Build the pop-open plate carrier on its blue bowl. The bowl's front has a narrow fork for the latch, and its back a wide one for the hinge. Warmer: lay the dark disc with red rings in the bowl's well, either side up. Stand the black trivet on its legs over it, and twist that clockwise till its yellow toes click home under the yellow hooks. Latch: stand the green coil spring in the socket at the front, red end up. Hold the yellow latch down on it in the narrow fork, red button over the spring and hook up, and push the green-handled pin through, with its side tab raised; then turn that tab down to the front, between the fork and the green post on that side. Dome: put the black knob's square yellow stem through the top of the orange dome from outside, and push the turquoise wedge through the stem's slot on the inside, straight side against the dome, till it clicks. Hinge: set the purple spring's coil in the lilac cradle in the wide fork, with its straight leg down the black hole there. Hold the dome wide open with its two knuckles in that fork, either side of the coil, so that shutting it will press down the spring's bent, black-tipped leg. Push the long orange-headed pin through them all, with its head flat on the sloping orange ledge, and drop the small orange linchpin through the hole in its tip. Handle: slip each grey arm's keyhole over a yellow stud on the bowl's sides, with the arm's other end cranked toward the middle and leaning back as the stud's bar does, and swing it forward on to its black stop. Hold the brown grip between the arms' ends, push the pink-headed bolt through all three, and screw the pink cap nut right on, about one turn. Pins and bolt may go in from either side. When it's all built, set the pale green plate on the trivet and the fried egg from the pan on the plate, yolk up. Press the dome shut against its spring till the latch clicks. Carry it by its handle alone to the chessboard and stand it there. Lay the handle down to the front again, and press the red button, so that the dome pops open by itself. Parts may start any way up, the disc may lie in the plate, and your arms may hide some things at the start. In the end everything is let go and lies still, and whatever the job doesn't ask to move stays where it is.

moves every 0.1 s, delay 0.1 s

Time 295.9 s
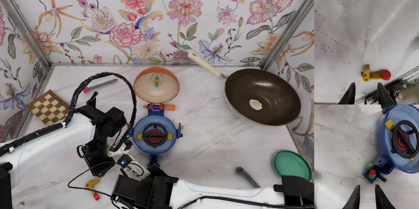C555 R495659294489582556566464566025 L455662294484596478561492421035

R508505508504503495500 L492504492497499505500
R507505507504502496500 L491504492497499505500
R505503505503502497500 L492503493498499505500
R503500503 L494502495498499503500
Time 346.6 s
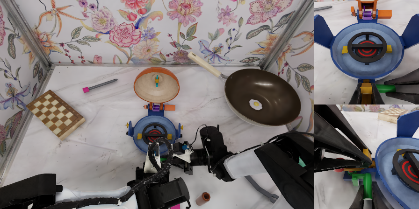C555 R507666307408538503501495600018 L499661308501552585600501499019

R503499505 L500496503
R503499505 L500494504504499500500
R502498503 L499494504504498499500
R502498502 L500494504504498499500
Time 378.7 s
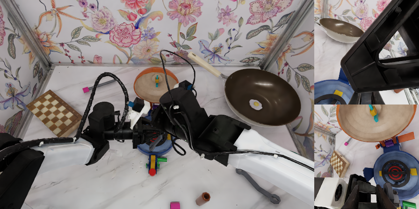C555 R502622328455563563579561495027 L507635321598514511516463408015

R506508498498502497500 L500496499
R501503497499500499500 L500496499
R496498496500499501500 L500496499
R502497491499499499500 L500496499
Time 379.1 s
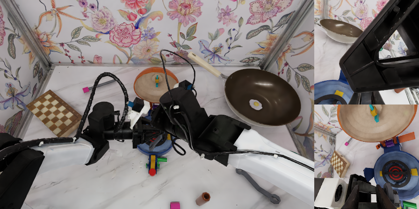C555 R502621328455563563579561495027 L507634321598513511515464408015

R509497485498500497500 L501497499
R513494481497501497500 L501498500
R516492479497501496500
R518494481497502496500 L499502504498496501490
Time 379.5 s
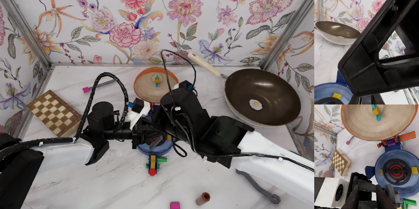C555 R502620326454562563579562497027 L508633319599511507511467406015

R519498483496503495500 L498505507496495502490
R519500485496503494500 L496508510495494502490
R519503487496504493518 L496509510495494502490
R519504487496504493518 L496509510495494502490
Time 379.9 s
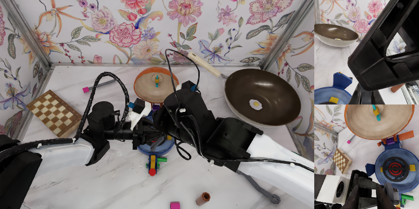C555 R503617323453562563578562498034 L509631318599510505508468406015

R520506490496504493511 L496508509496494502490
R522509493496504494500 L496507508496495502490
R522511493496504494500 L497507506496496501490
R522512493495505494500 L497506504497498501490
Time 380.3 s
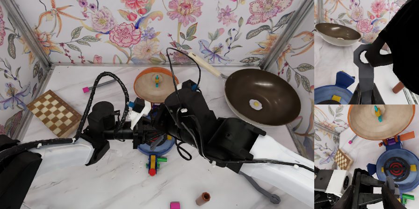C555 R503616323452561563578563498044 L508632319599511508512467406015

R521512492495505493500 L497506503497498501490
R521512492495505493500 L497506503497498501490
R521512492495504493500 L498506503
R521512492495504493500 L498506503
R521512492495504493500 L497506503
R521512492495505493500 L497506502
R521512492495504493500 L498505502
R521512492495504493500 L498505502
R521512492495504493500 L497505502
R521512491495504492500 L498505502
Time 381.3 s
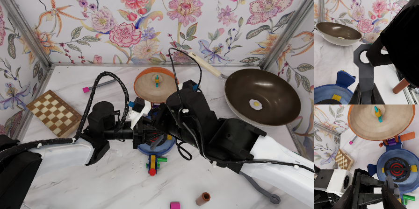C555 R503616323452560564577564498044 L508632320599512509513466407015

R521512491495504492500 L498505502
R521511492495504492500 L498505502
R521512491495504492500 L498505502
R500500500500500500500 L498505502
L498505502
L498505502
R502501497 L499505499
R503501496 L500505498
R503501496 L500505498
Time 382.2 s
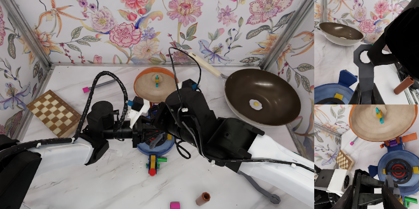C555 R503616324451559564577564499044 L507632321599512511514465407015

R503501496 L500505498
R503501496 L501505498
R503501496 L500504498
R503501496 L500505498
R503501497 L500504498
R506501492498500498500 L500504498
R509501488497500496500 L501503498
R511498485497500497500 L501503498
R512495485498501497500 L501502499
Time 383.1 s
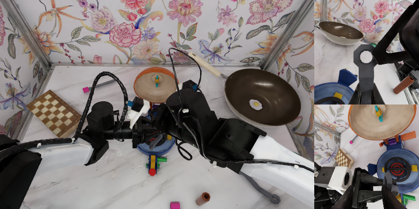C555 R503616323451561563577563498044 L507633320599512511514465408015

R510492488499501499500
R498479494504500505500 L502504496
R484460502510498514500 L505507491497504502490
R477451506512498518500 L505508492497504502490
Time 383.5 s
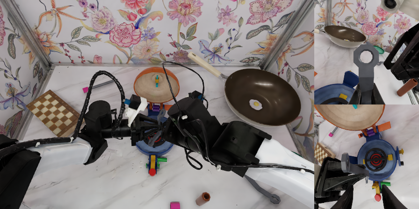C555 R513625317465575556587549490045 L506631323598510514517467407015

R476453509512498519500 L504508493497503502490
R475455509512498518500 L503507494497503502490
R477457510511498517500 L502506496497502502490
R479459510511499516500 L501505498
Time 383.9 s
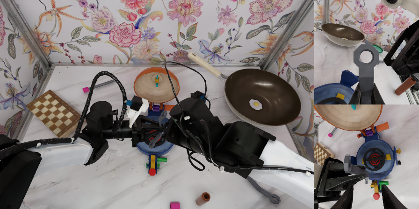C555 R514624316465575556587548490045 L507632321599511512516466407015

R481461510510499515500 L501502499
R481463510510500515500
R482464510510500514500
R482464511510500514500
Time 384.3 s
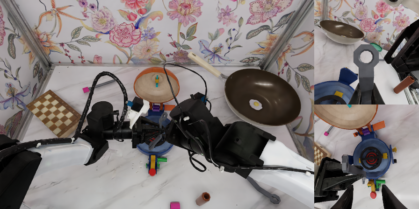C555 R515625315468577555589545488045 L507633321599513511515464408015

R481463512510500515500
R480464512510500515500
R480464513510500515500
R478463513511499516500
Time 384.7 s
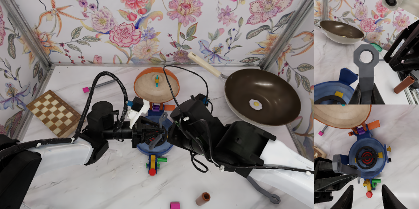C555 R518627315472579554590541486045 L507633321599513511515464408015

R477463514511499516500
R475462515512499517500
R474461515512499518500
R473461515512499518500
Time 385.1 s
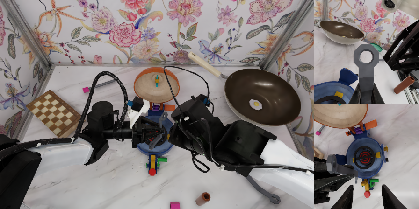C555 R519627315473580554590540485045 L507633321599513511515464408015

R473461515512499518500
R473461515512499518500
R473461515512499518500
R474463514512498517500
R477467513510498515500
R481475511508498512500
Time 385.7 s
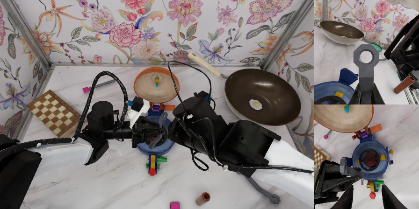C555 R516622317467575558587548487045 L507633321599513511515464408015

R484483509506499508500
R489490507505499506500
R492494505503499504500
R495497503
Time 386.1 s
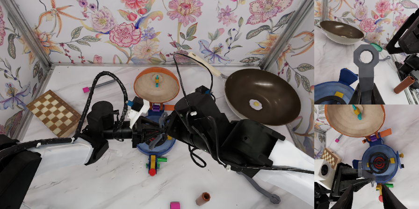C555 R513618318462570561583554490045 L507633321599513511515464408015

R498500501
R500502500
R501503500
R501503500
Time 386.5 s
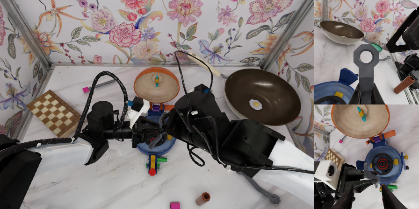C555 R512617319460568561582556491045 L507633321599513511515465408015

R501503500
R501503500
R501503500
R501503499
R501503499
R501503499
R497502502501500501500
R493501505502499504500
R492503507502499504500
R492507509
R492510510
R493512511
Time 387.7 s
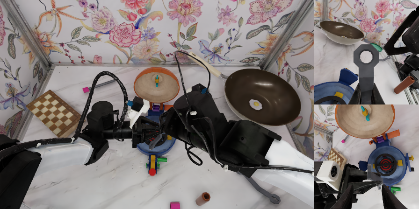C555 R510617320457566562581559493045 L507633321599513511515465408015

R494512511500501500500
R494512511
R495511510
R496510510
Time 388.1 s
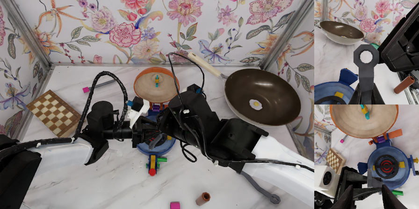C555 R508621323458567561581558493045 L507633321599513511515465408015

R497507508
R497508507500501500500
R497509507
R498507506
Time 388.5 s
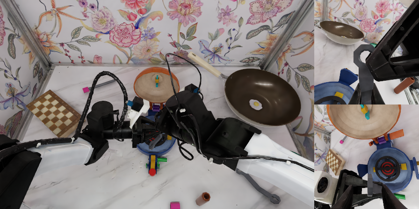C555 R507623324458567562581558492045 L507633321599513511515465408015

R499506506
R499505505500501500500
R499506505
R499507505
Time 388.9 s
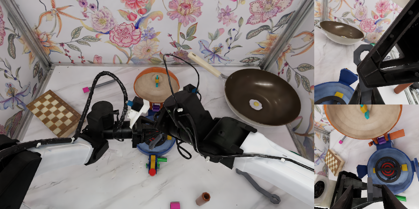C555 R506625325459567561582557492045 L507633321599513511515465408015

R499505504499501499500
R500504504
R501503503
R501500503
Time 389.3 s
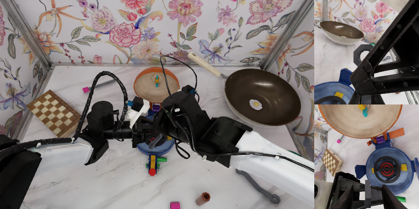C555 R506626326459568561582556491045 L507633321599513511515465408015

R501499503
R501499503
R501499502
hold
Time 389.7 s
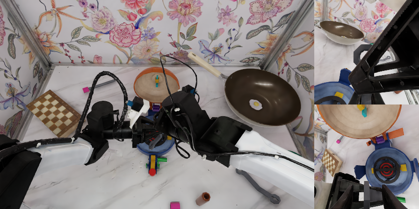C555 R506626326460568561582556491045 L507633321599513511515465408015

hold
hold
R499497502501500501488
R498494503501499502488
R499494503501500503485
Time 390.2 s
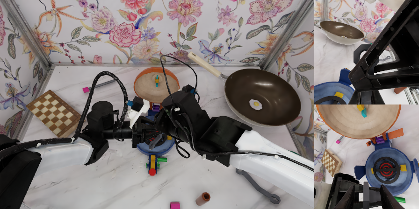C555 R506626326460568561582556491034 L507633321599513511515465408015

R500493503501500502492
R499495502501500502492
R499495501
R499496500
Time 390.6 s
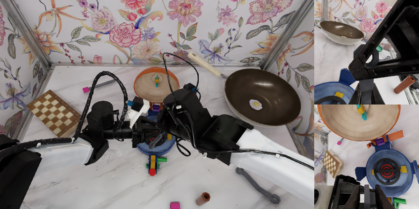C555 R506625327460568561582557490024 L507633321599513511515465408015

R498497500
R498497500
R498496500
R498497500
R499497500
R499497500
R500498499
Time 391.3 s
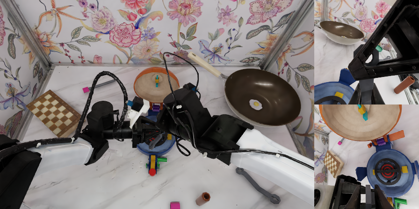C555 R506625327459567561581558491023 L507633321599513511515465408015

hold
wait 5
R500499499500500500477
R500499499500500500477
R500500499500500500493
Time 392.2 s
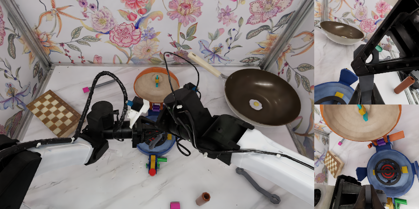C555 R506625327459567562581558491006 L507633321599513511515465408015

R499499500500499501495
R499499500500499501494
R499499499500499501494
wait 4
L500501500500500500521
L499501500500500500521
L499501500500500500518
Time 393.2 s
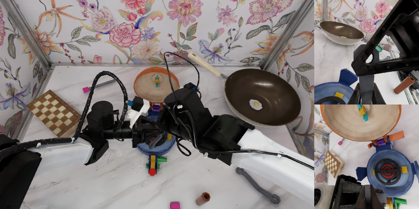C555 R506624327458567561581559492006 L507633321599512511515465408026

R501503501
R502506502
R502506501499501497494
R502506501
R502506501
R502506501
R502505501
R502505501
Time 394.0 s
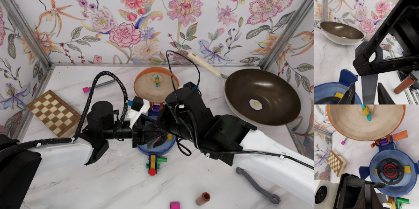C555 R506623327456566561580560492006 L507632321599512511515465408035

R501504501
L500502499
L500502499
R500497500
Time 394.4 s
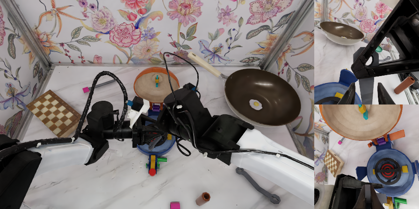C555 R506625327458568561581558491006 L507633321599512511515465408035

R500497500
R499496501
R499496501
R499496501
R499497500
hold
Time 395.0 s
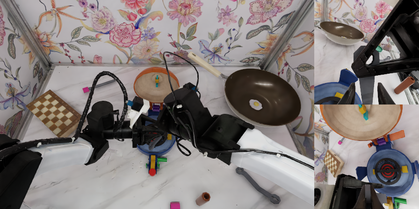C555 R506625327459568561581558491006 L507633321599512511515465408035

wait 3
L495501498500502500500
L489501496499503500500
R506498500 L483500495499503500500
R512496500 L479499495
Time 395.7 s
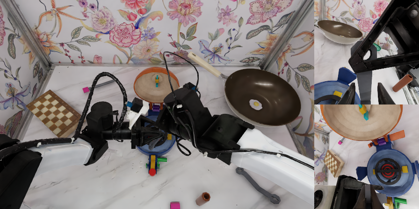C555 R506625327458568561581558491006 L506634320599512509513464408035

R516493502498499494494 L477495495
R518491502496497487494 L477491495
R520490504493495482494 L478489498501500500500
R524497507491494477494 L480490499
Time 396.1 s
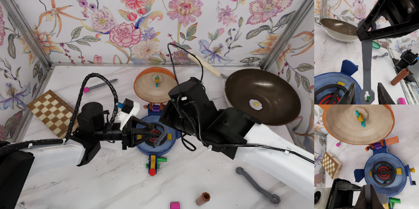C555 R510620330462569561584554491006 L499634320599512509513464408035

R530512507488494473494 L485492499500499500500
R533520506486494471494 L489494500500498500500
R533522508486493471494 L493495499
R534522512487494471494 L496495500
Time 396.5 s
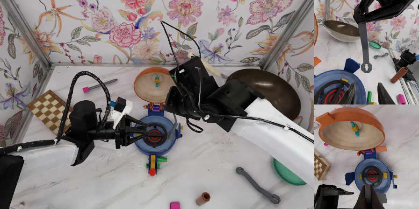C555 R516617336475579556593535492006 L495633320599512510514464408035

R530526518487494471494 L497494500
R526529520487494472494 L497494500
R519526513489495478494 L497494500
R513525510492496485494 L497494500
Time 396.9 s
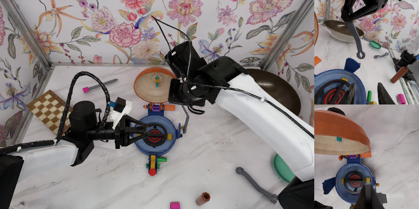C555 R522621345493587548599511494006 L495633320599512511514464408035

R508521507494498491494 L497495500
R504518511496499495494 L499497500
R503516509497500496494
R499516506497500497494
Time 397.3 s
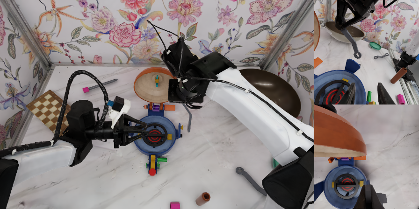C555 R523626348499590544600503497006 L494632320599512511515465408035

R496513504498499498494
R494511504
R492512504
R492511504
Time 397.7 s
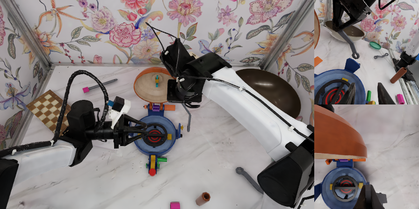C555 R523628350500590544600502497006 L494632320599512511515464408035

R492512504
R491512503
R492511501
R495509501
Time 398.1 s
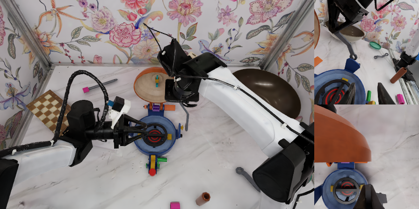C555 R521629351500590543600501497006 L494632320599512511515464408035

R497508500
R498507500
R498508500
R498508500
R498507500
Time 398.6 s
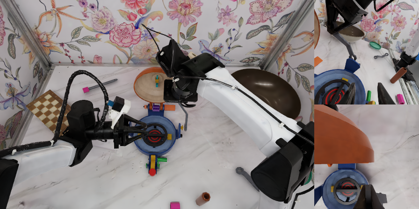C555 R520630351500590543600501498006 L494632320599512511515464408035

R499505499
R500502499
hold
hold
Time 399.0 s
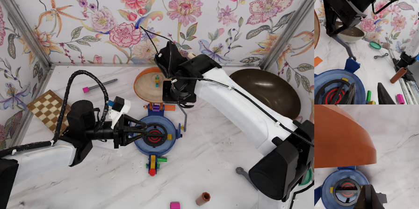C555 R520631351501590543600501497006 L494632320599512511515464408035

R500501499
hold
R499501499
R498501499
R497501499
R497501499
R497501500
